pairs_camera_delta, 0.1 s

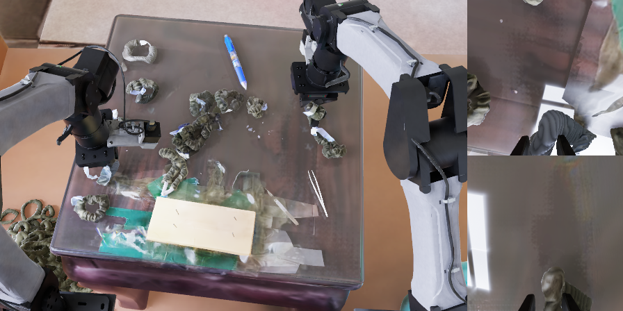R 152 -112 958, -11 41 91, 99 -3 13, 24. L -242 3 900, 0 41 91, 15 90 -41, 25. Camera 843, 0 -44 -90

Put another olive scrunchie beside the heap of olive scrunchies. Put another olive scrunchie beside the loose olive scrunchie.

R: position x=+0 y=+0 z=+0 rotation rx=+0.0 ry=-0.1 rz=+0.1 grip=+1 | L: position x=+0 y=+0 z=+0 rotation rx=+0.1 ry=+0.1 rz=+0.2 grip=+1
